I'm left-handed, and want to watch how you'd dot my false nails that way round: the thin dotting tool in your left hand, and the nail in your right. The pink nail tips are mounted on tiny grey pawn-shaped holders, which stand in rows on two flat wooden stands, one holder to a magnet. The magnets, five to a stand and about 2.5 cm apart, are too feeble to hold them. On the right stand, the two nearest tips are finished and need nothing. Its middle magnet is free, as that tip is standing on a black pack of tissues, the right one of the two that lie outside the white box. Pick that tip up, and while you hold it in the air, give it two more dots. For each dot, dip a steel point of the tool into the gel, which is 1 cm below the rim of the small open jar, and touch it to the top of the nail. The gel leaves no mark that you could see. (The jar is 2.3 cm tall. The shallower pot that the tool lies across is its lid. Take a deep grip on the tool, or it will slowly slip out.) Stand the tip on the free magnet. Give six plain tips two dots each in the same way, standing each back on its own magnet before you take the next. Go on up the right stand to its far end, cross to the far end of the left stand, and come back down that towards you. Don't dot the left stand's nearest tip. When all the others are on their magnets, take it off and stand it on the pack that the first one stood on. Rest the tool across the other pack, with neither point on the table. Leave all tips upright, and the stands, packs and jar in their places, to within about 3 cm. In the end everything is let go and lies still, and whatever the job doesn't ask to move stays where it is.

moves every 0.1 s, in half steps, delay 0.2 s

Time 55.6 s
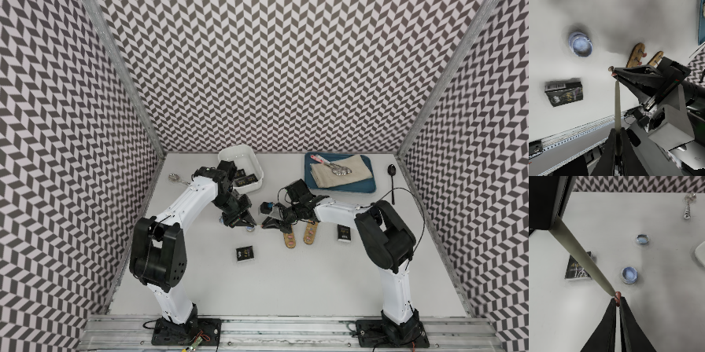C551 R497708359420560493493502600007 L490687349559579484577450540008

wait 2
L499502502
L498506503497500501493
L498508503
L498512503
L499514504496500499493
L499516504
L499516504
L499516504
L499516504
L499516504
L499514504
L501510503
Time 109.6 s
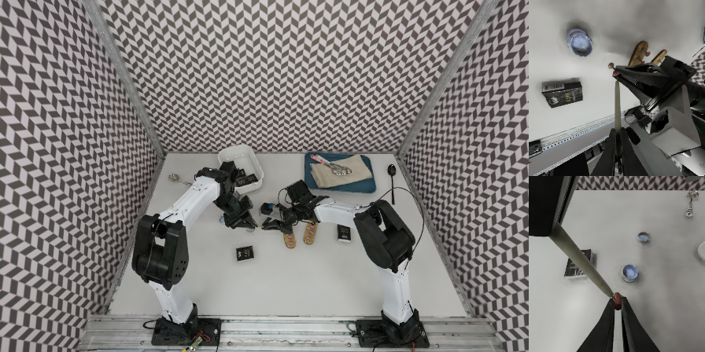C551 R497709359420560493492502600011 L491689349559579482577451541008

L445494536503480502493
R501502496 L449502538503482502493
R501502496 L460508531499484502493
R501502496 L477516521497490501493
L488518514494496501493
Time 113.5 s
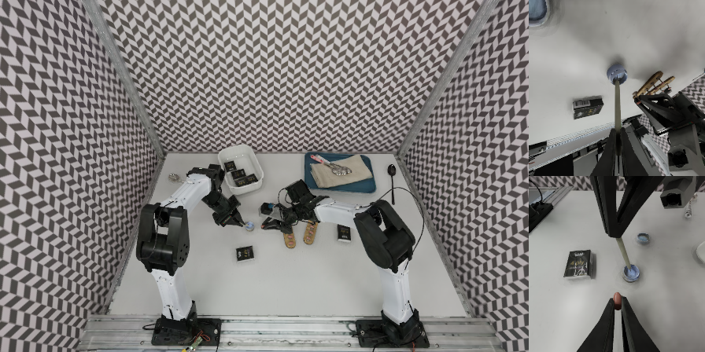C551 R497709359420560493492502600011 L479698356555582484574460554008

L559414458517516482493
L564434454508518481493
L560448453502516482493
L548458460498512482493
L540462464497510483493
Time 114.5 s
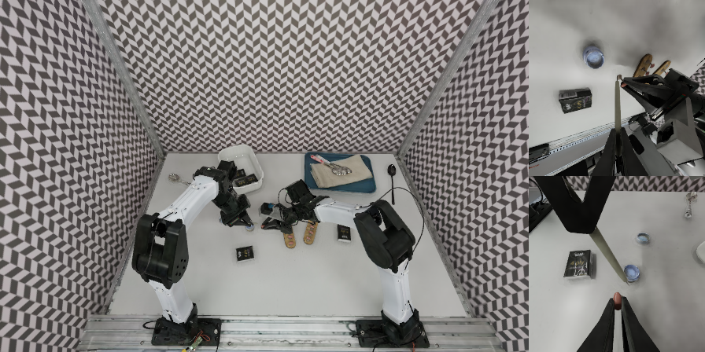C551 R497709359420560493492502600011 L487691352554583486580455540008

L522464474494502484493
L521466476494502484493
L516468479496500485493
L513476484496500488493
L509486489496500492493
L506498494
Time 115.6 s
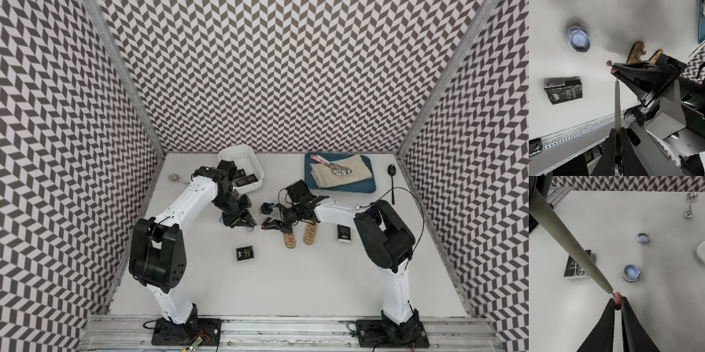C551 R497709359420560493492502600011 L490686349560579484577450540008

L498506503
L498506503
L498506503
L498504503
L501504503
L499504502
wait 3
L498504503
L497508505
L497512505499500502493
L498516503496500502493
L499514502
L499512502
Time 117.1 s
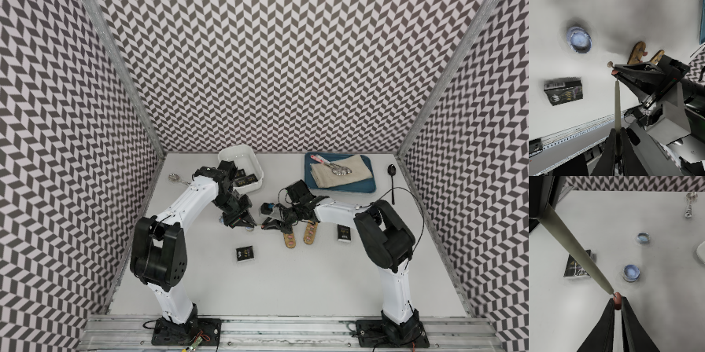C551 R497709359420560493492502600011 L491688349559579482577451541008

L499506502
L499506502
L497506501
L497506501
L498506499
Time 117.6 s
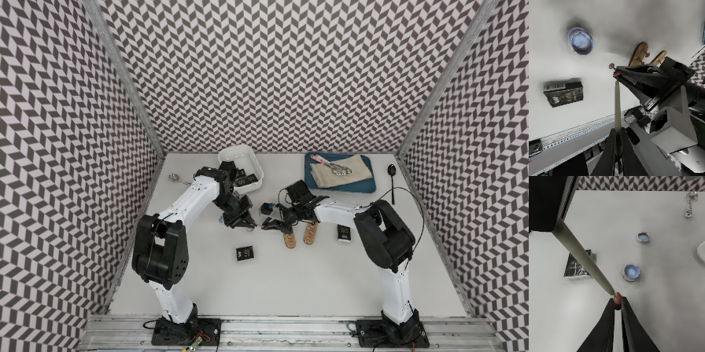C551 R497709359421560493492502600011 L491689349559579482577451541008

L498506499
L497504498
L497504498
L497504498
L498504496
L497504498
L497502498
hold
R498498503
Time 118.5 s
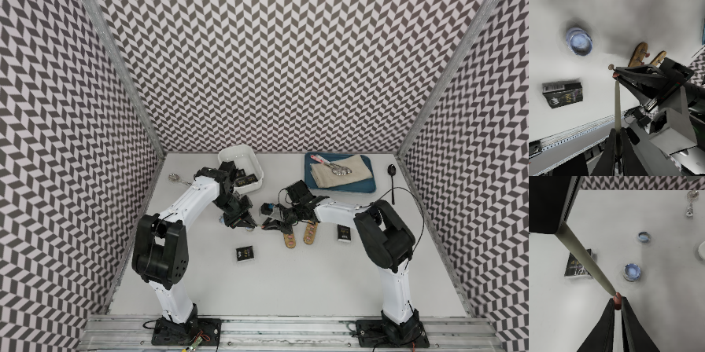C551 R498709358421560492492503600011 L491689349559578482577451541008

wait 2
L503494499
L507484500504502501493
R508496503 L503478502506500499493
R518494505 L496472507508498498493
R537478510 L483474515508492498493
R557462516500502500500 L470476523507488500493
R587460524499514497500 L458480530506482499493
R606468525500522493500 L455480535504480498493
R625496518496528488500 L465484532503484495493
R635518517494534484500 L475488527501486496493
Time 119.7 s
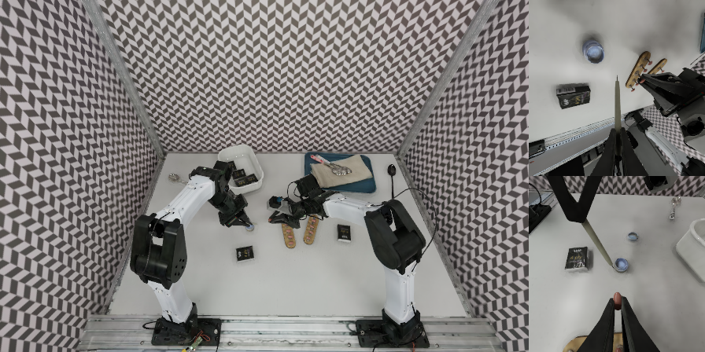C551 R508701364419559500499498600011 L484690353558580486575453546008

R642528522493538481500 L485488523502490494493
R640528523494540479500 L488490521502492494493
R626522523496536481500 L496486517503494495493
R615524519496532481500 L503484514504496493493
R589538511494524484500 L507482512504498493493
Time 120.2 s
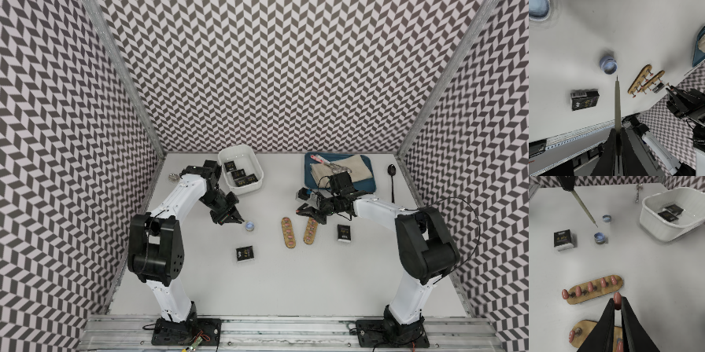C551 R535700371425564520524497597011 L479691355558580489572455552008

R570554503493520486500 L507482512504498493493
R542558494492512487500 L507482512504498493493
R526552493494506491500 L507482512504498493493
R514540497496504492500 L507482512504498493493
R512536496496502492500 L507484512504498493493
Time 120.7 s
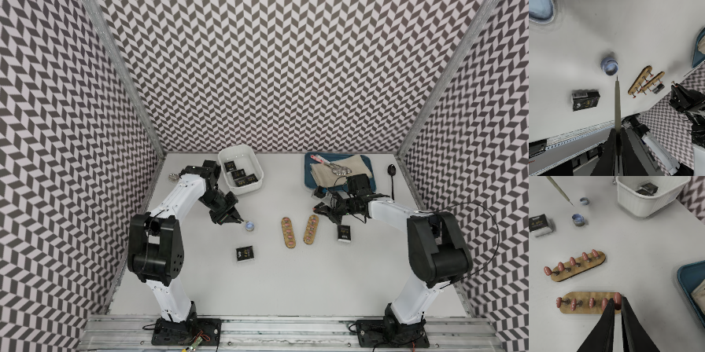C551 R546704373431567528534496594011 L479691355558581489572455552008

R513536494493502493500 L507488507503498495493
R513536492493502493500 L505492503
R513536492490502493500 L503494502
R513538492490502493500 L502496504
R510534492490502493500 L501496503
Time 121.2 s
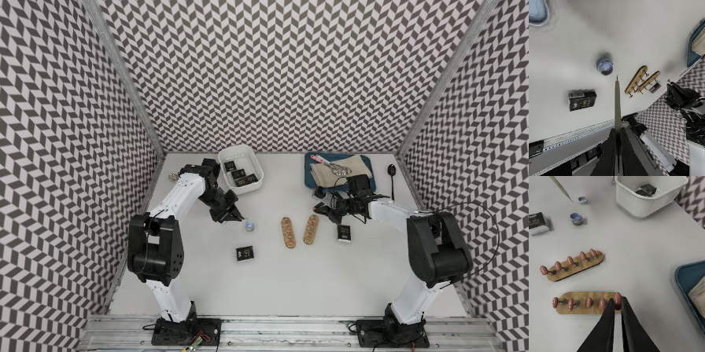C551 R546704374432567529534494594011 L480689356560579490571453552008

R508528491492502494500 L501496503
R504516491495502497500
R502506494
hold
hold
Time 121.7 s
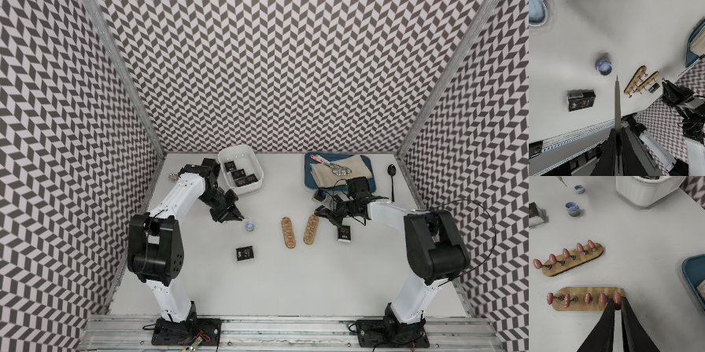C551 R548709372434570528535496593011 L480689357560579491571452552008

R497496501
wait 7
R499502502499500502500
R499506502
R497514501496500499500
R497522501
R497528501493500500500
R499528502493500500500
R498524503
R498520503497500501500
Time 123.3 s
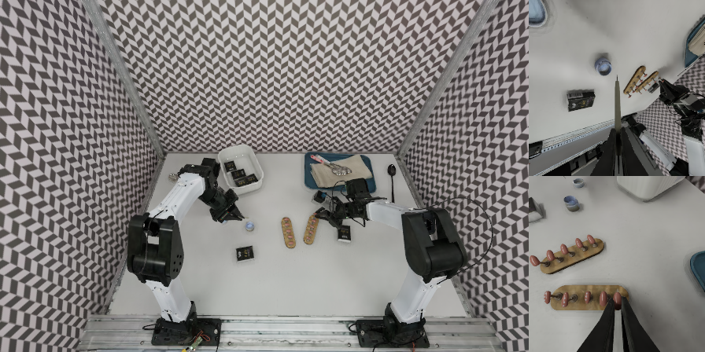C551 R548712372435571525535499594011 L480689357561579491571452552008

R498514506
R498514506499500502500
R498510506
R497508505
R496504507
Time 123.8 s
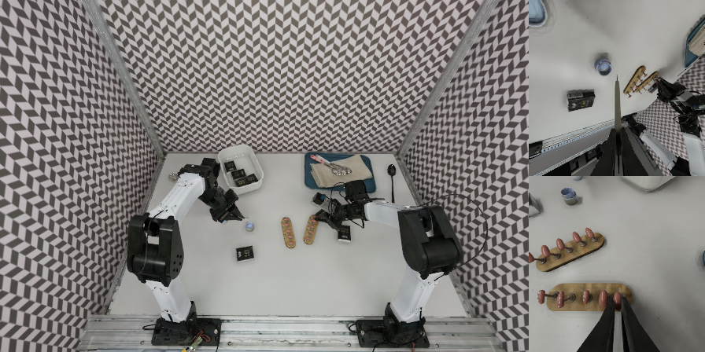C551 R548715371435572523535502594011 L480689357561579491571452552008

R496504507
R496504507
R498504506
R498502506
R498502503
hold
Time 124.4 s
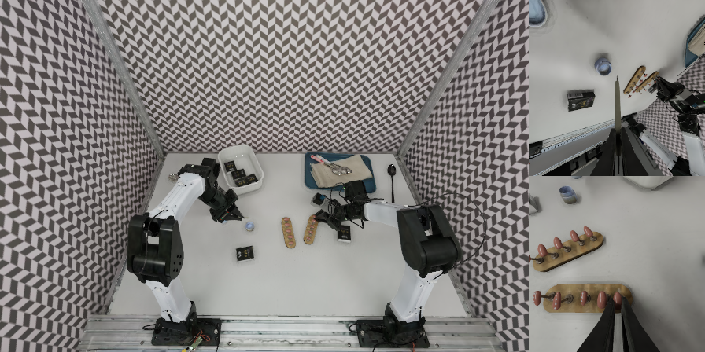C551 R548715372435572524535501594010 L480689357561579491571452552008

hold
hold
hold
R500500500498500499514
R501500498498500499507
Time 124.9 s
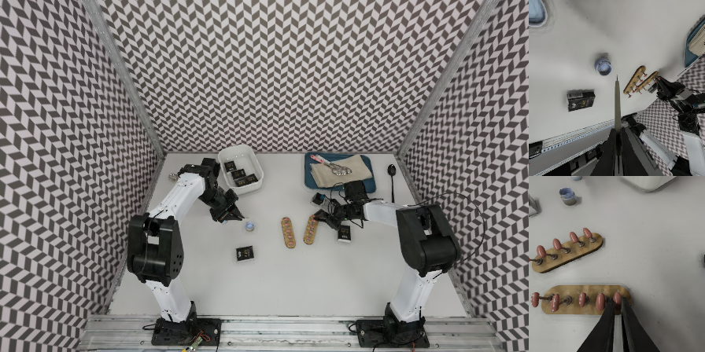C551 R548715372434571524535501594010 L480689357561579491571452552008

hold
hold
R500496500
R502496501
R501494503
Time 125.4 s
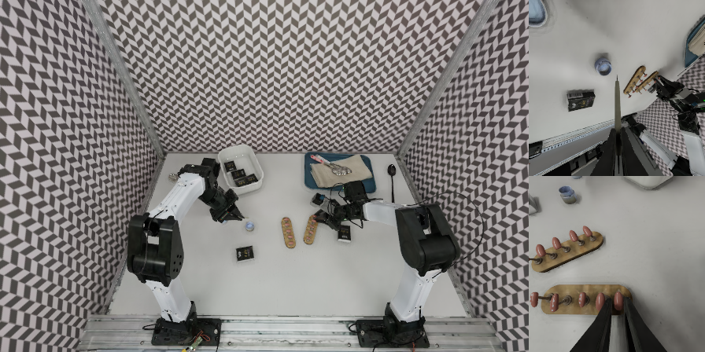C551 R548716372434572523535502594018 L480689357561579491571452552008

R501486503503500499500
R499478504506500499500
R501464503509500501500
R499450504513500502500
R501438506515500503500
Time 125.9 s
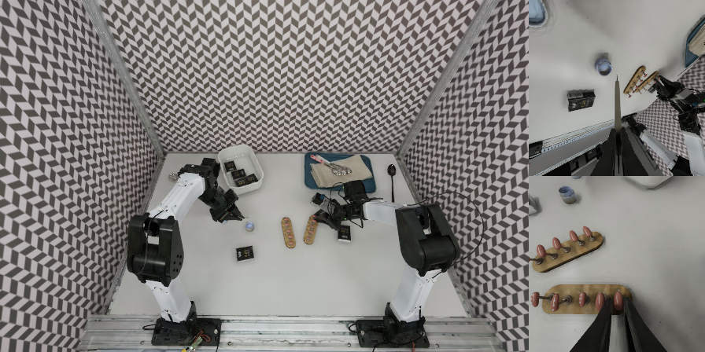C551 R548716372435572523535503594018 L480689357560579491571452552008

R499434504515500503500
R502448501513500502500
R500456500511500502500
R488466499509494501500
R476470496504488501500
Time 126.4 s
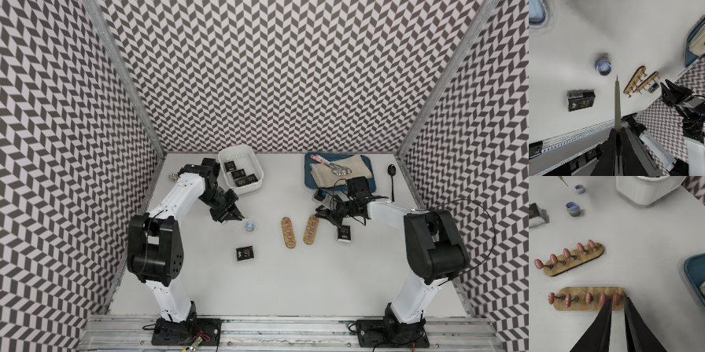C551 R548707373434569528535497594018 L480689357560579491571452552008

R452474497503476499500
R426480492503462499500
R401496483499450497500
R391512469494442498500
R399518464492442497505
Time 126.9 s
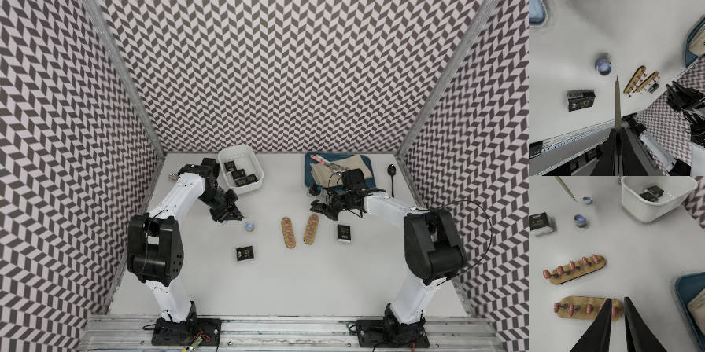C551 R538701375431569521523493597018 L480689357560579491571452552008

R411514465491446499505
R433522467491458499500
R452532468493466500500
R473538468493476500500
R485536476494484501500
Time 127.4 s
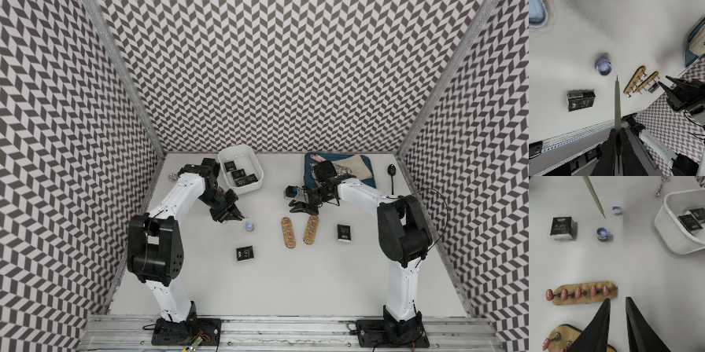C551 R521704373430571500494494600022 L480689357560579491571452552008

R491520482496490502500
R490510486497492505500
R492506487497492505500
R492506487497494505500
R492506487497494505500
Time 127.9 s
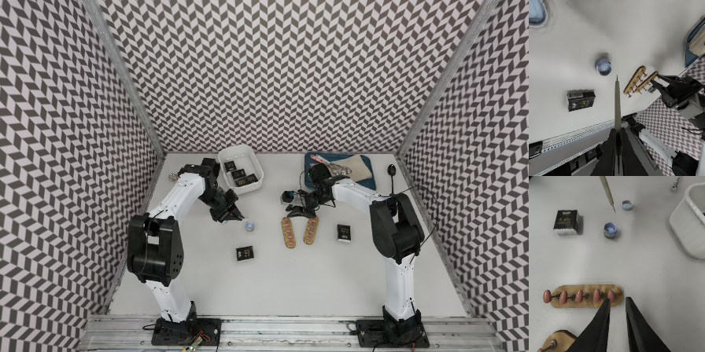C551 R520707372431572495489496599022 L480689357560579491571452552008

R492506487498494503500
R493506488498494503500
R494506491
R497506493
R499504494
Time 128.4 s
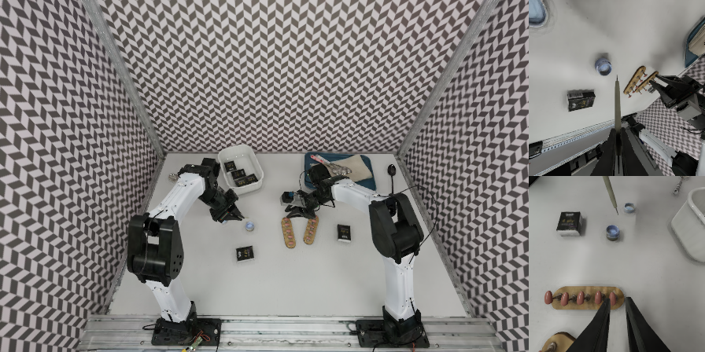C551 R519708371430571493487496599022 L480689357560579491571452552008

R499502497
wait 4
R505506496498502499495
R506508494497502498495
R505514496
R503516499497502498500
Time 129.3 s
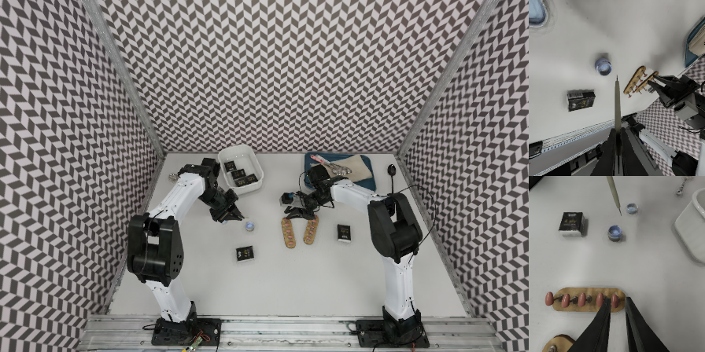C551 R519709370430571492486498599018 L480689357560579491571452552008

R502522501
R503526502495500497500
R503526502
R502522504
R501514506498502499500
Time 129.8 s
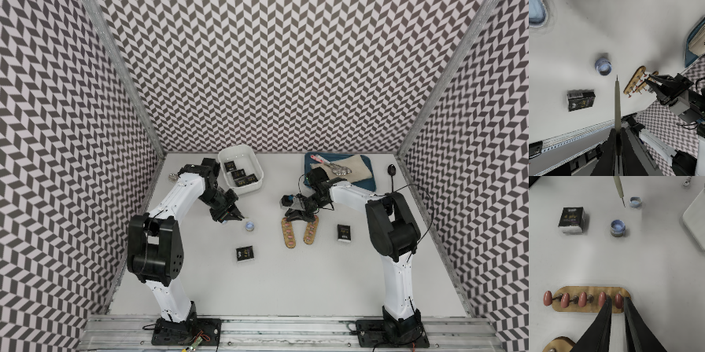C551 R519713369431571489486501599018 L480689357560579491571452552008

R501510506
R501508506
R501506506
R501504506
R502506504
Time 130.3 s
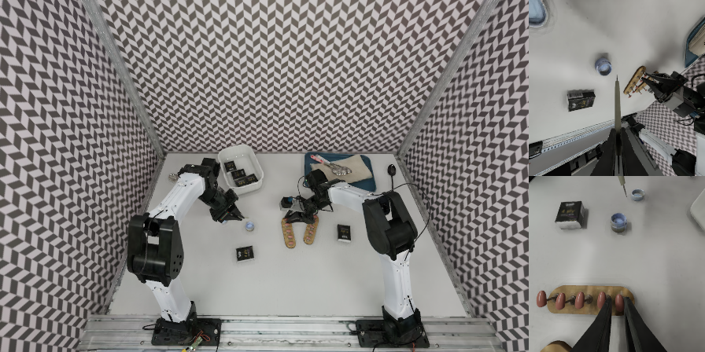C551 R519715369431571489486502599018 L480689357560579491571452552008

R502506504
R502504504
R502502504
hold
hold
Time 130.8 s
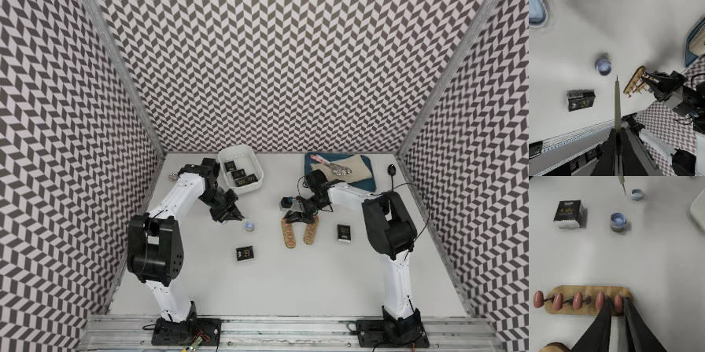C551 R519715369431571489486502599018 L480689357560579491571452552008

hold
R502500501500500500495
R502500501500500500495
R502500501500500500494
R502500501500500500495
R500500500500500500495
R500500500500500500495
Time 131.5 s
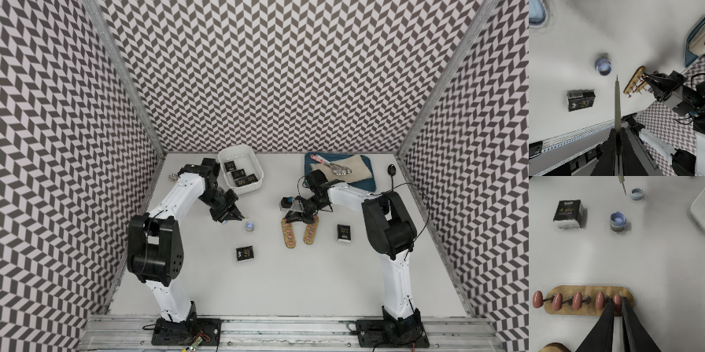C551 R519715369431571489486502599011 L480689357560579491571452552008

R500500500500500500495
R500500500500500500495
R500492500500500500507
R499484502503500499500
R499470502506500502500
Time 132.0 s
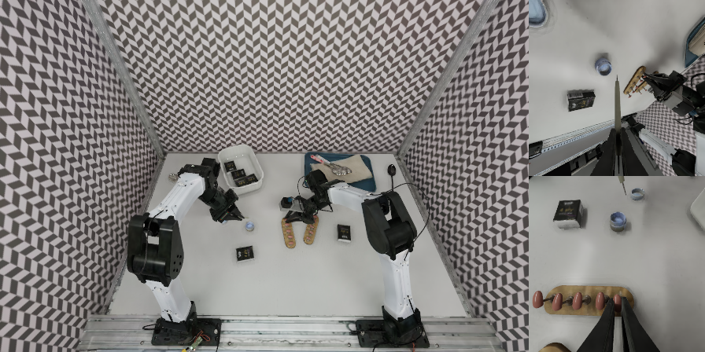C551 R519715369431571489486502599011 L480689357560579491571452552008

R498456503508500503500
R499442504509500504500
R499428504513500506500
R486418500512502508500 L500506500497500501493
R470414495511502509500 L500514500494500501493
R438430481503506514500 L500522500492500502493
R407446467498506518500 L500532500489500502493
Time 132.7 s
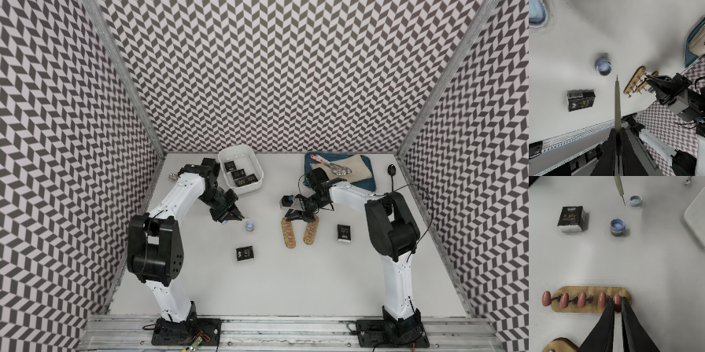C551 R519710369430571491487499599011 L480689357560579491571452552008

R394460461497506519500 L500542500484500502493
R395464464497508522500 L500550500482500502493
R417472481500510522500 L500550500482500502493
R434480495501512520500 L501544498484500502493
R456484505505510518500 L501536498487500501493
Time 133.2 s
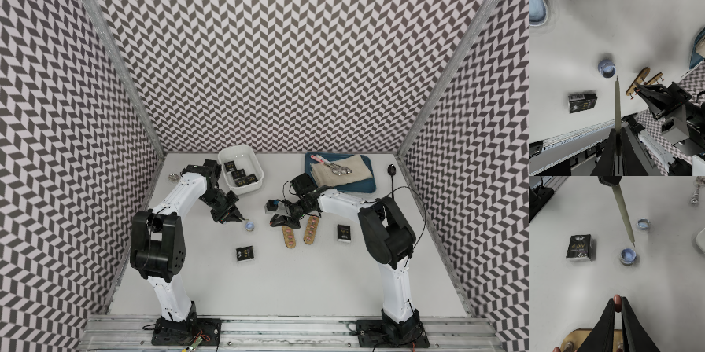C551 R502710360426566489489505599011 L480693357560579487571455554008

R470488509506506513500 L501532498487500501493
R482490509505502511500 L501532498489500502493
R486488507504500508500 L501532498489500502493
R489490502503500507500 L499526497490500501493
R490490501504500505500 L498522499492500502493
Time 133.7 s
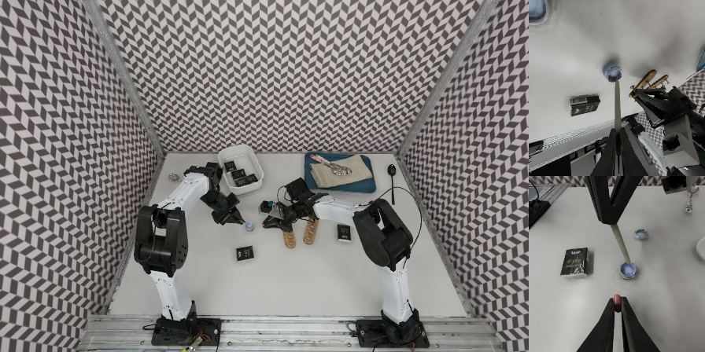C551 R498710361422562492493503600011 L480696357559579484571458556008

R490490501504500505500 L500520500493500500493
R491490499 L501520498493500500493
R492492497 L501520498493500500493
R494492498 L501516498494500501493
R497492498 L500510500
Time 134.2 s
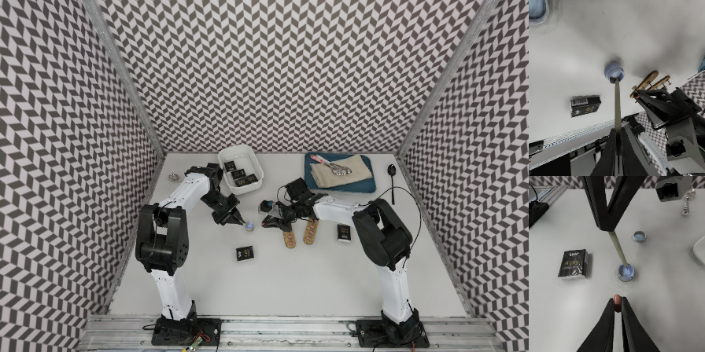C551 R497709361421561493493502600011 L480698356559579482572460557008

R497492501
R500494500
R500494500
R500494500
R500494500
R500494500
R500494500
R500494500
R500494500
R500494500
R500494500
R500494500 L500492500503500499493
R500496500 L499482502507500500493
L500466500513502499493
L503450499518502498493
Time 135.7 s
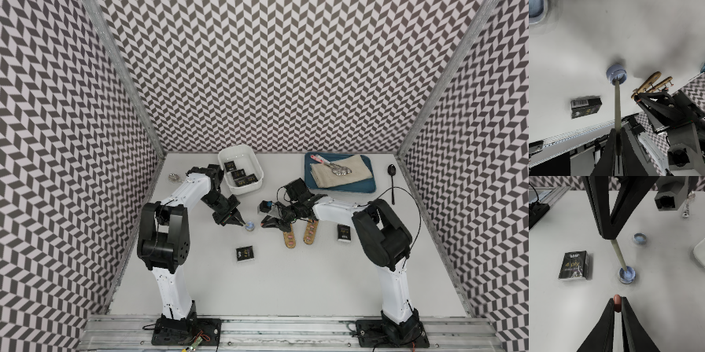C551 R496709361421560493493502600011 L480699356559578481571460557008

L511436495524504497493
L518422491528506494493
L532422480526512493493
L543430471523516494493
L545450468515518496493
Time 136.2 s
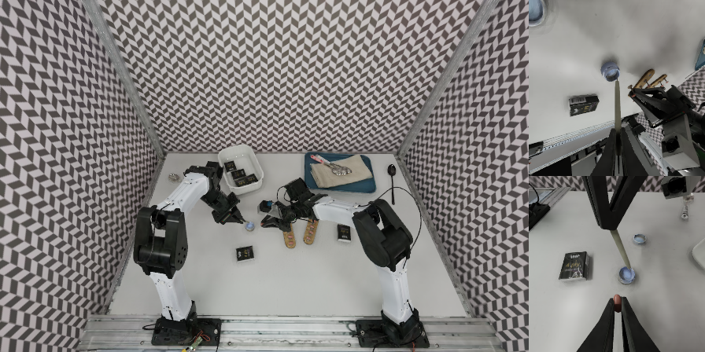C551 R496709361420560493493502600011 L481693356559579487572455552008

L540462469512516496493
L530470477508512496493
L522474481507508497493
L512476486507506497493
L507478490507504497493
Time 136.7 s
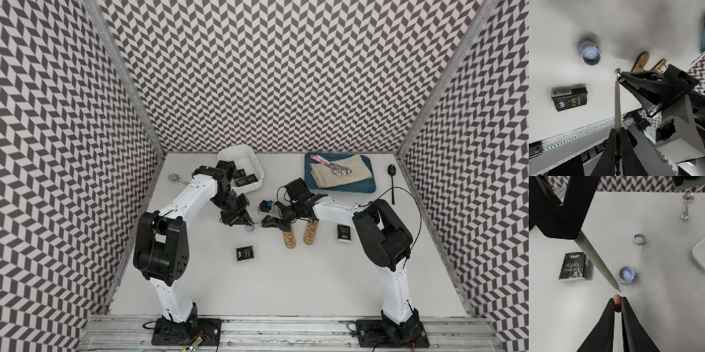C551 R496709361420560493493502600011 L489690352559579483577453544008

L503476492507502497493
L503476492505502496493
L503476492505502496493
L503476492505502496493
L503478492505502496493
L503480495505502496493
L503484495
L506490499
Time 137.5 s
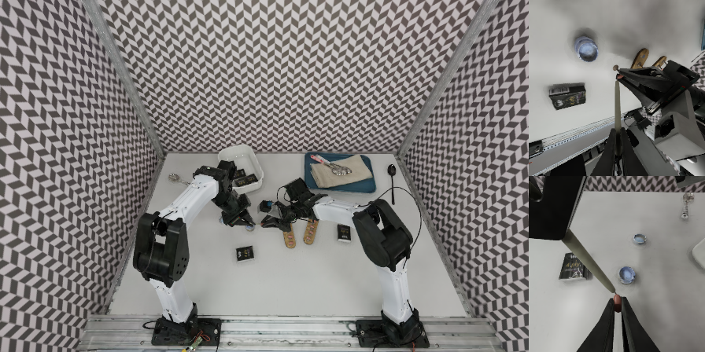C551 R496709361420560493493502600011 L489689351558580483577453543008

L506494499
L504498501
hold
hold
hold
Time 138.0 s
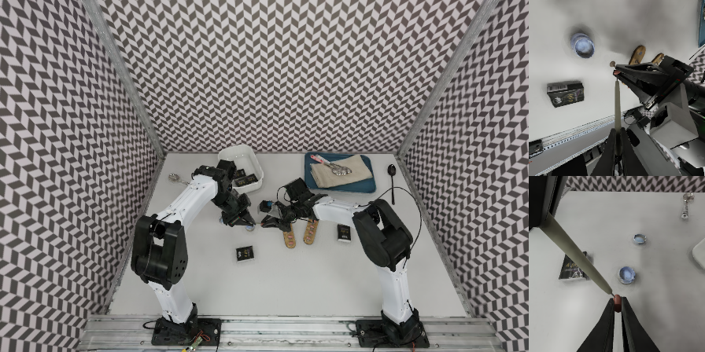C551 R496709361420560493493502600011 L490688350559579484577451541008

hold
L501502503
L501504503
L501506503499500502493
L500508500
L500510500496500502493
L500512500
L499512502
L499512502
L500510500
L500512500
L500512500
L499512502
L499510502
L499508502
L499504502
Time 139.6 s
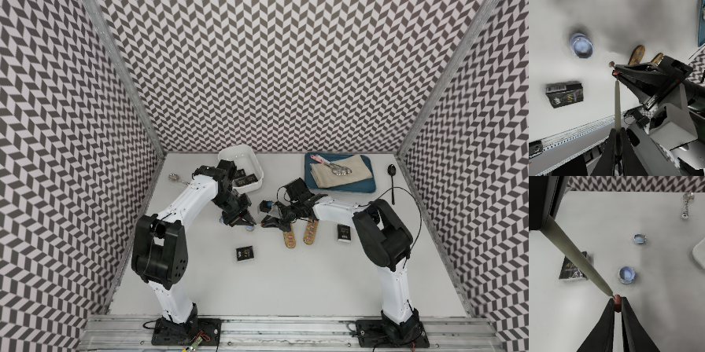C551 R496709361420560493493502600011 L490688351559579483577451541008

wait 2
L501492498502500501493
L503484495506500499493
L498478499508498498493
L491472503510496499493
L475476512510490499493
L461478522507486500493
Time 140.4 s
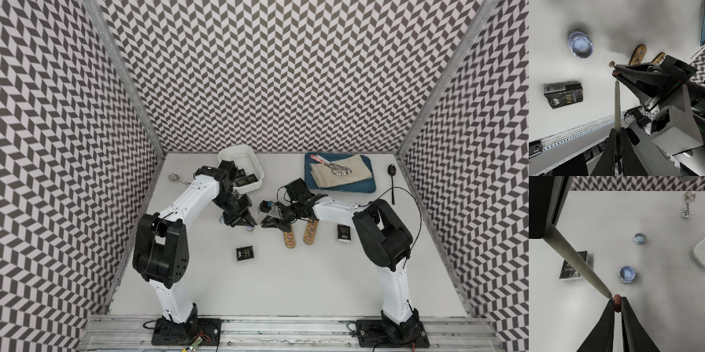C551 R496709360421560493493502600011 L490689350559579482577451541008

L452488528504482501493
L449498531502480501493
L458506523498484503493
L466514518493486503493
L477524513491490503493
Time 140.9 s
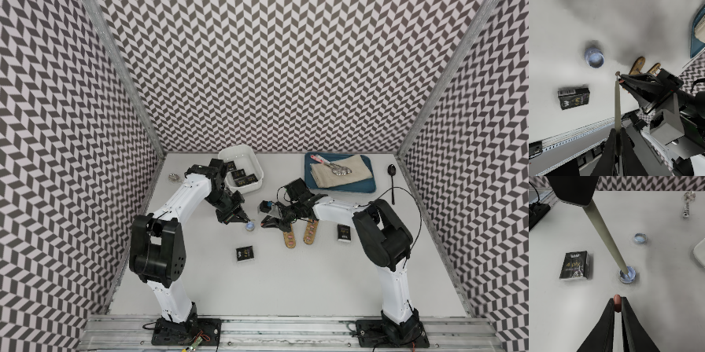C551 R496709360421560493493502600011 L483688355561579489573451548008

L482528509489492502493
L488526507491496503493
L491524503491496503493
L493524503491496503493
L493524503492496502493
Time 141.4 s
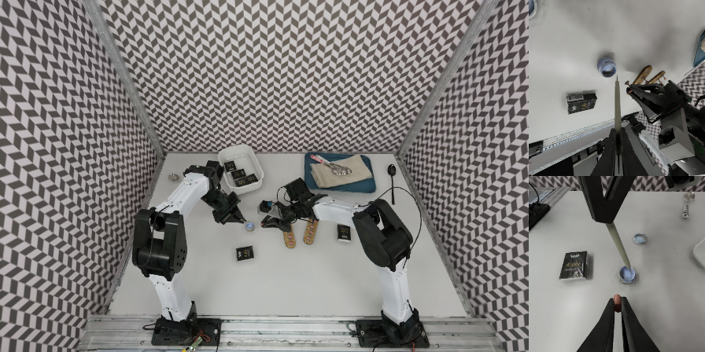C551 R496709361421560493493502600011 L481694356560579485572456553008

L494520501492498502493
L494518501493498503493
L494514501494498501493
L494510501494498501493
L494504501
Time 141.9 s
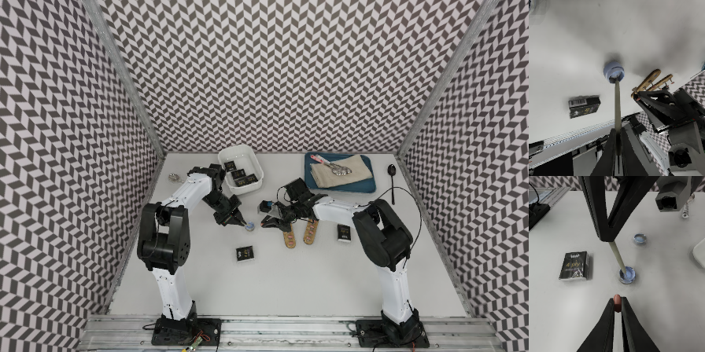C551 R496709361421560493493502600011 L481699356559578480573459556008

L494504501
L493504500
L494504498
L494504498
L494504498
L494504498
L494504498
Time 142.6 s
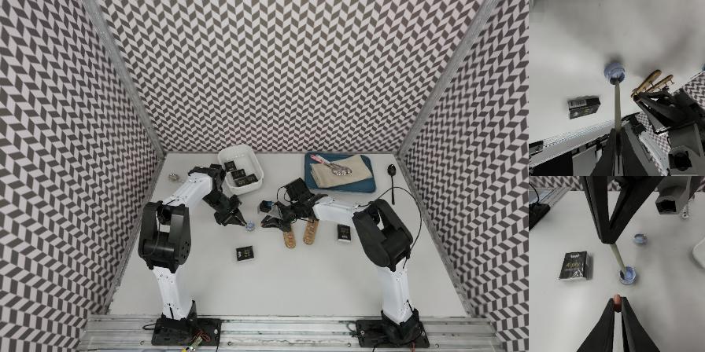C551 R496709361421560493493502600011 L481699356559578480572459556008

L494504498
L494504498
L495504497
L497504498
L497504498
L497504498
L497502498
L497502498
L497502498
L497502498
L497502498
L497502498
L497502498
L497492498503500502493
L498482499507500500493
L498464499514500500493
L501448498520500499493
L512432493524504497493
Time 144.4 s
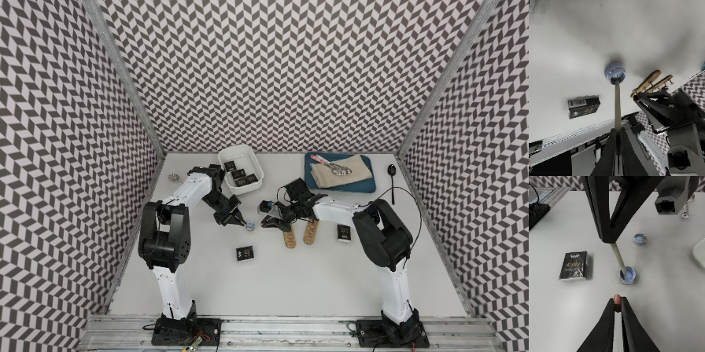C551 R496709361421560493493502600011 L481699356559578480572460557008

L527420489527506489493
L545420482524512485493
L560426475523516484493
L565442471515518484493
L563454474511516483493
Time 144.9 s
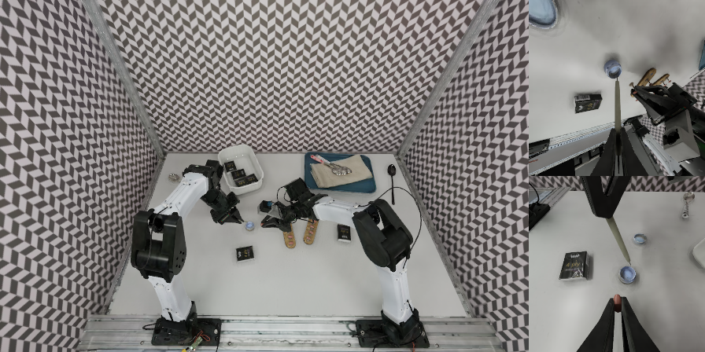C551 R496709361421560493493502600011 L481692355555583487576458549008

L551464481508512484493
L543468485507510483493
L535470490507506483493
L530472494506504484493
L529472495506504484493
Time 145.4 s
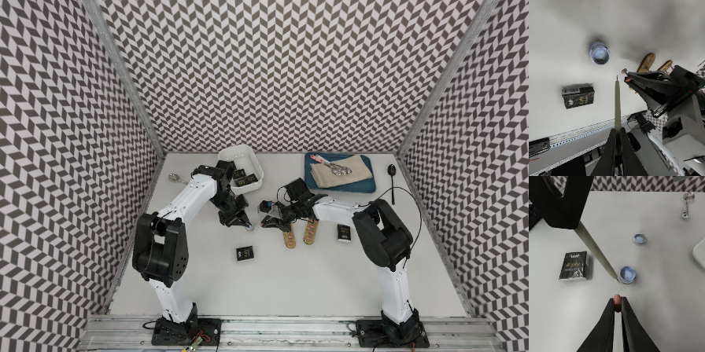C551 R496709361421560493493502600011 L486691351554583483579457543008

L529470495507504483493
L528470497507502483493
L528470497507502483493
L528470497507502483493
L527472496506502484493
L520474499506502484493
L514480500505500489493
L509488501502500494493
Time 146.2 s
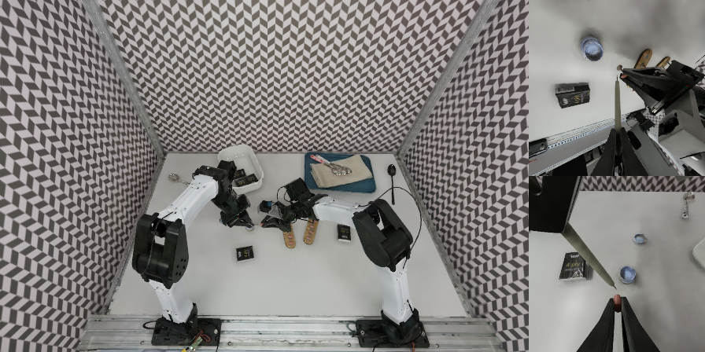C551 R496709361421560493493502600011 L489688350557581484578453541008

L504496501
hold
hold
hold
hold
